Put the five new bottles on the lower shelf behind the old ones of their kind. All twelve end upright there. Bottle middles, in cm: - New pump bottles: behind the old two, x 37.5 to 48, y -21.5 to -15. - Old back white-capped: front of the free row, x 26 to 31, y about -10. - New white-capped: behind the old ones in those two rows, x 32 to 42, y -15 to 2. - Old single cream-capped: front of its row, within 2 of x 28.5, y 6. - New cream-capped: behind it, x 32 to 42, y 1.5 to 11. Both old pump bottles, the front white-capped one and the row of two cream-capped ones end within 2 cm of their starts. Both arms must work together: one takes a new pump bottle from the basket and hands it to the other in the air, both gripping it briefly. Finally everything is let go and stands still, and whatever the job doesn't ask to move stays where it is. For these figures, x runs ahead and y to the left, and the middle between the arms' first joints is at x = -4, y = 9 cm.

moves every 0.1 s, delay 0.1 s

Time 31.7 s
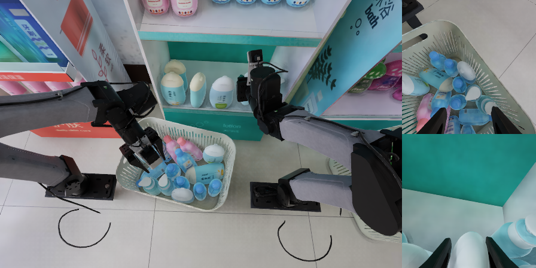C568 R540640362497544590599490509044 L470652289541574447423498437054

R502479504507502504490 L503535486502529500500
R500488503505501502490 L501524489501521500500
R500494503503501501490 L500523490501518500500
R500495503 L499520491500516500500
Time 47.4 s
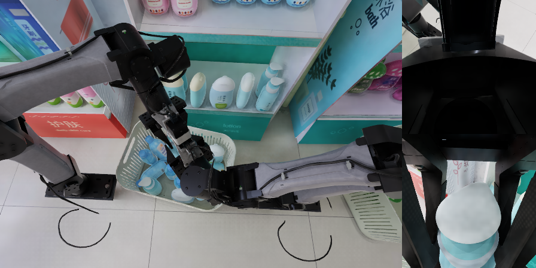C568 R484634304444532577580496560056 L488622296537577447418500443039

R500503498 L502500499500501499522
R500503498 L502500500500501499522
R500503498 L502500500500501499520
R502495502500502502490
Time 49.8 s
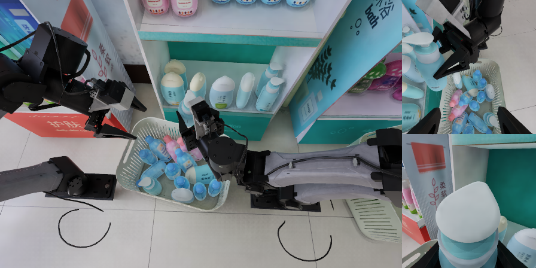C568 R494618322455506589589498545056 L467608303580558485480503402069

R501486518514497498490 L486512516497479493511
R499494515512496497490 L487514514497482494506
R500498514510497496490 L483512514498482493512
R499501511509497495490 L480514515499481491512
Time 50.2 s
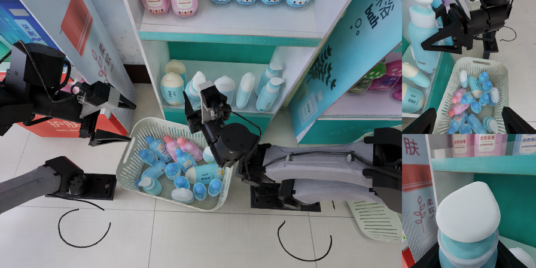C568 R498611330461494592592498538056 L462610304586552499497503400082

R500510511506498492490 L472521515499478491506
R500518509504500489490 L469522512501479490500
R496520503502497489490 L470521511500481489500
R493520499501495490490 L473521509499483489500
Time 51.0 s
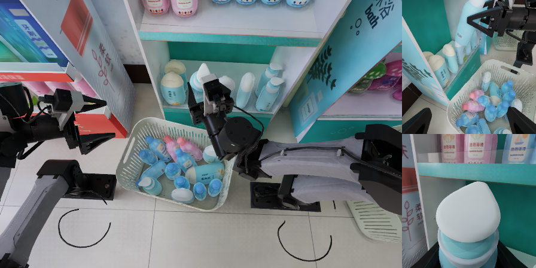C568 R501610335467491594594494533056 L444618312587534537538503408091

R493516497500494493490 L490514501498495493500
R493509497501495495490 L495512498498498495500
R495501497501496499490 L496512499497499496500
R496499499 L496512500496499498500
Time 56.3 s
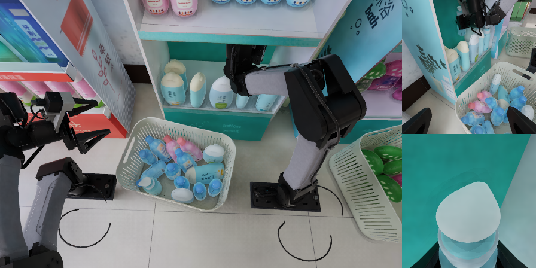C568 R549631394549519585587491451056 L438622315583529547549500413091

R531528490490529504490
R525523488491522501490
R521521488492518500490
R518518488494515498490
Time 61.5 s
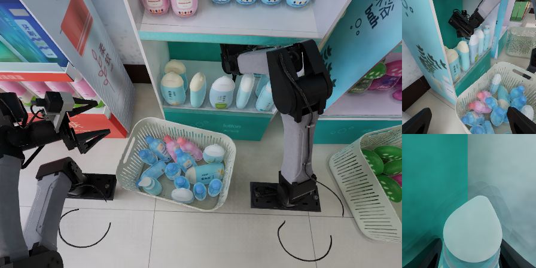C568 R563652395577532556559499419066 L438622315583529547549500413091

R498508499497498501500
R499508499497498501500
R499507499
R500506498
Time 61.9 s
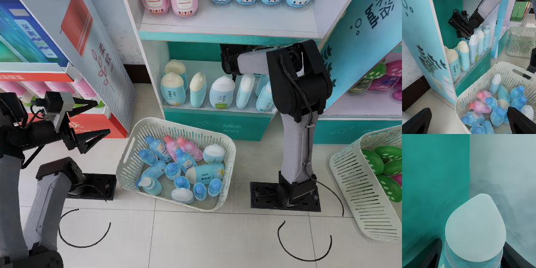C568 R562653396576533556560499420066 L438622315583529547549500413091

R500504498
R501503498
R501503497
R501503498
R501502498
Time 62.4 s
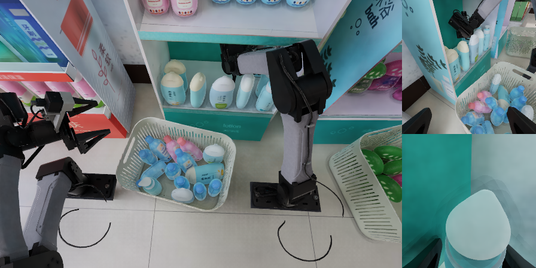C568 R562654396575534557561499420066 L438622315583529547549500413091

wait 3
R497486497501499499500
R494471494502497498500
R492464494504496498500
R490455496506496498500
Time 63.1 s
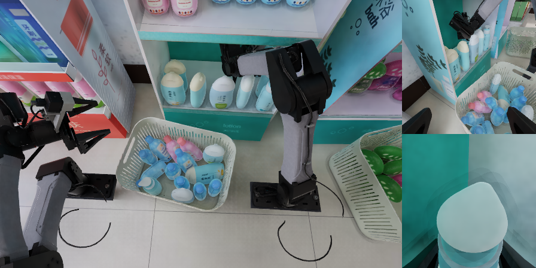C568 R563655394575535556561496421066 L438622315583529547549500413091

R487448499509495498500
R486447500510495498500
R486447498511495497500
R487445498511495497500
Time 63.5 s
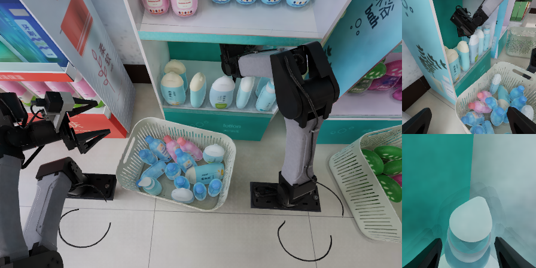C568 R560649393573532560565495424066 L438622315583529547549500413091

R486441497513494496500
R485437497514493495500
R483439497515491496500
R482442498515489497500
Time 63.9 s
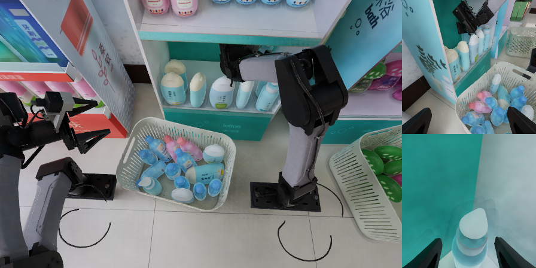C568 R557641392570527566570493429066 L438622315583529547549500413091

R489458499512494497500
R495472501510498497500
R497477502509500499500
R497480501508501500500
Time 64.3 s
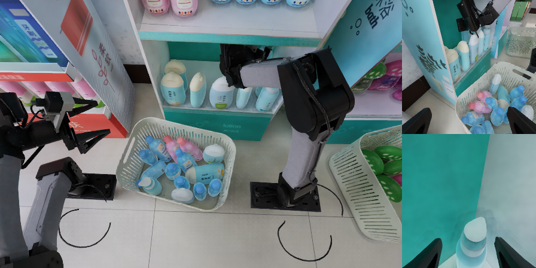C568 R555636391567520571574493433066 L438622315583529547549500413091

R497482500506501501500
R497484500506501501500
R497484500505501501500
R497484500505501501500
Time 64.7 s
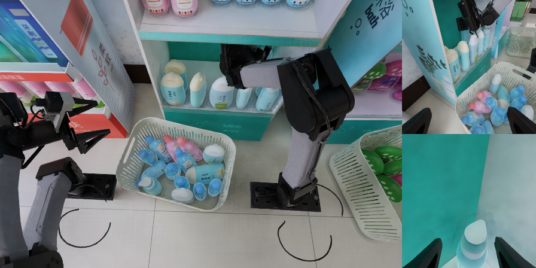C568 R555635392567519572574493433066 L438622315583529547549500413091

R489470498509493500500
R482456496513486500500
R480453491515483498500
R481451490517481497500
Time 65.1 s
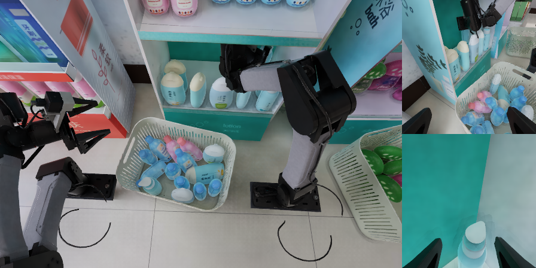C568 R554631390564514575576494436066 L438622315583529547549500413091

R483457489517482496500
R484464488515482496500
R483467486515482496500
R483466484515481497500
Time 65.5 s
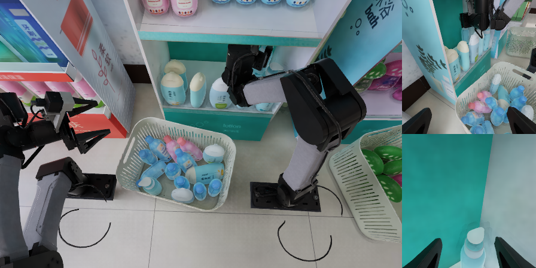C568 R551625386554504584584495446066 L438622315583529547549500413091

R483467482514481498500
R483468481514481499500
R482470479513480500500
R481474477513480500500
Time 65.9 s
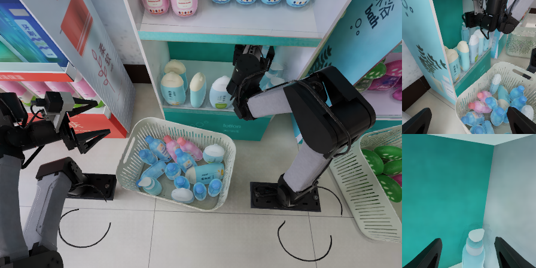C568 R548622379541495591591495459066 L438622315583529547549500413091

R479478474512478502500
R478480471512476503500
R475483466510473504500
R473486462509470506500
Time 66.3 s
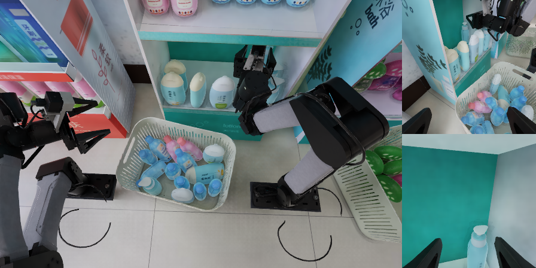C568 R545621372528491596596495472066 L438622315583529547549500413091

R469492461505468506500
R467499462501467505500
R471498474501474505500
R469506475496474503500
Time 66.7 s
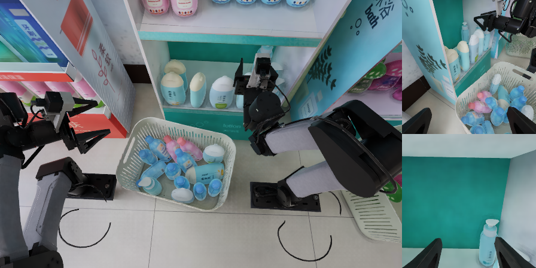C568 R539621359502488599600499498066 L438622315583529547549500413091

R467514474492472501500
R465520468488469499500
R463523467486468498500
R460525468485468497500
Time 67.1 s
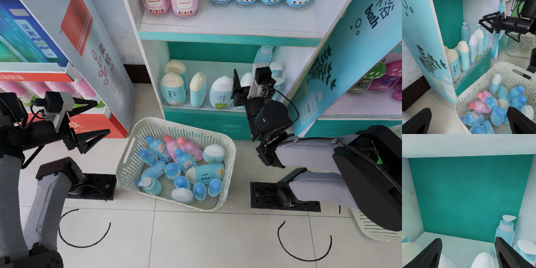C568 R533622353483493598599499517066 L438622315583529547549500413091

R459527468485467496500
R461526469485468496500
R464524469486468496500
R463517470490468495500
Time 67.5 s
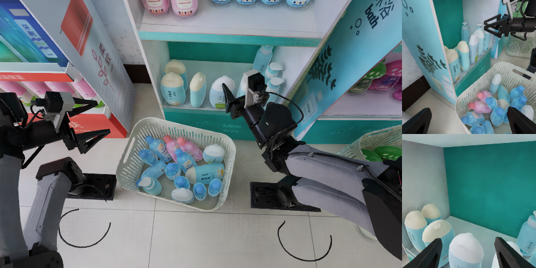C568 R524626345458503591591498542066 L438622315583529547549500413091

R461509470493468495500
R462511470493468494500
R463510470494468494500
R463507469495467495500
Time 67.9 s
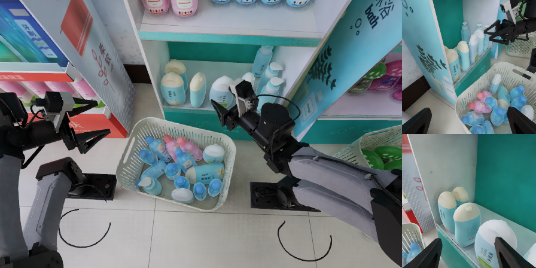C568 R514633338437515576577499564066 L438622315583529547549500413091

R462507467496466496500
R463510467496466496494
R464510467497467496494
R465509467498467496494
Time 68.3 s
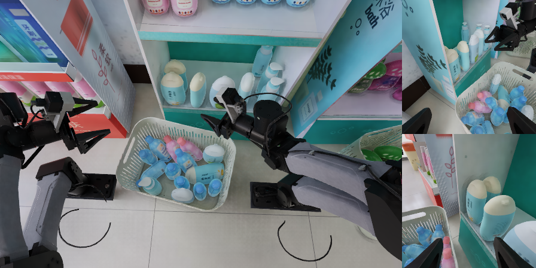C568 R505639330420524555557499582062 L438622315583529547549500413091

R466507467498467497500
R466508465498466497500
R467509465498466497500
R468511464498466497495
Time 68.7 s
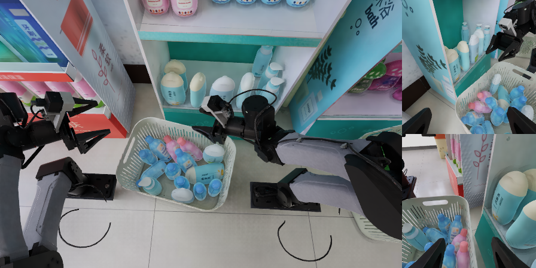C568 R496645323410532531533500594058 L438622315583529547549500413091

R470512464498466497495
R471513463498467497500
R472513462498467497500
R473515461497467498500
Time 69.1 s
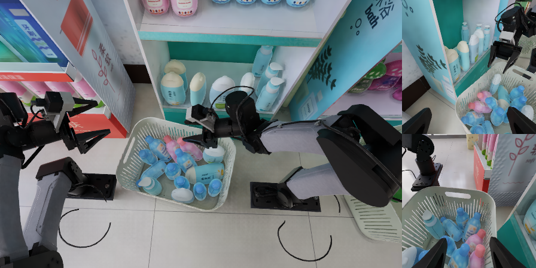C568 R487651316408538505506501600054 L438622315583529547549500413091

R475516462497467498500
R476518461496468498500
R477518460496468498500
R478519458496468498500
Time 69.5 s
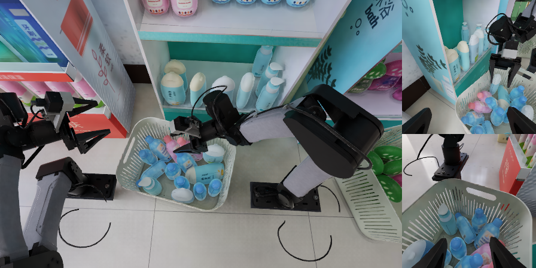C568 R477658308412543480478501598054 L438622315583529547549500413091

R479521458496469498500
R488513467495477499500
R490514467494478499500
R488515466493477499500
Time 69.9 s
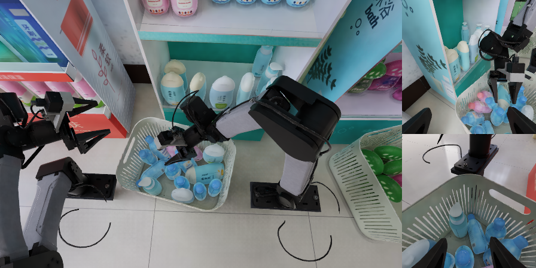C568 R469666299421547460455500589054 L438622315583529547549500413091

R488513469493479499500
R490515467493481499500
R494513470493483499500
R492513472493484499500
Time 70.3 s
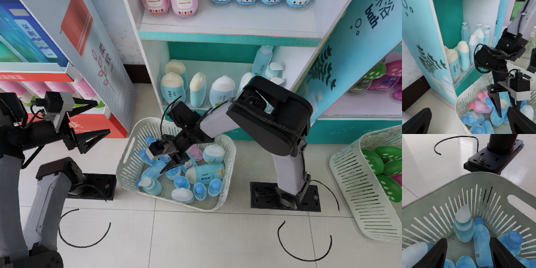C568 R464672293430549449441500581054 L438622315583529547549500413091

R493511477492486499500
R495507480492489500500
R497504484491491500500
R499503487492494499500
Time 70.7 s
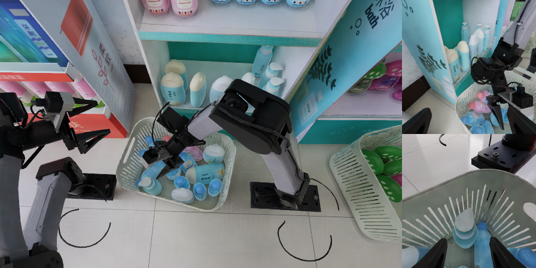C568 R459678290435550443433498575054 L438622315583529547549500413091

R500502490493496498500
R501502492495497497500
R500503494496498496500
R499506496497499495500
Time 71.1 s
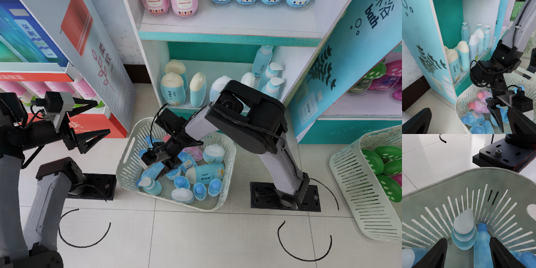C568 R458679290436551443432497574054 L438622315583529547549500413091

R501507496497499495500
R503506494495499495500
R504503493494499496500
R504502492493498496500
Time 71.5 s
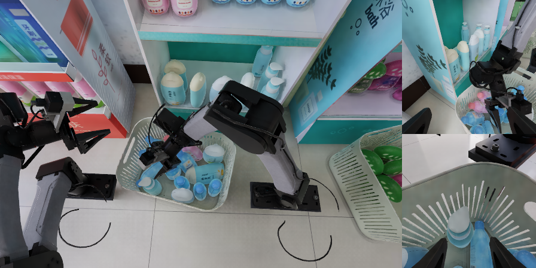C568 R457680291436554445433496574054 L438622315583529547549500413091

R504501491493498496500
R504501491493498496500
R504500491493498497500
R503499493494498498500
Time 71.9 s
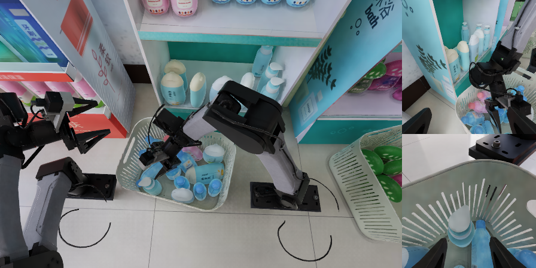C568 R458681290437554444433498574054 L438622315583529547549500413091

R502497495495499500500
R500497497497499500500
R500497498
R500498499
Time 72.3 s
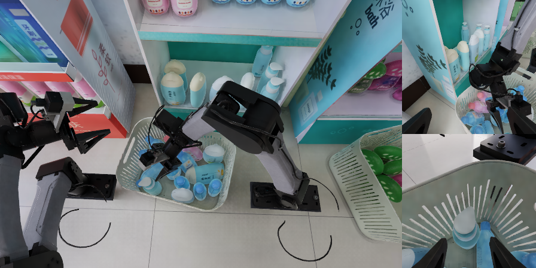C568 R458681289439553441432502573054 L438622315583529547549500413091

hold
hold
hold
R499504494500495500500
R498509488500491499500
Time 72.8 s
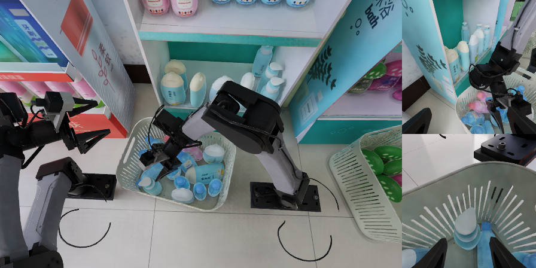C568 R458681289439552441432503573054 L438622315583529547549500413091

R496512485500488499500
R499513484500486499500
R500513485501487499500
R500512486501488500500
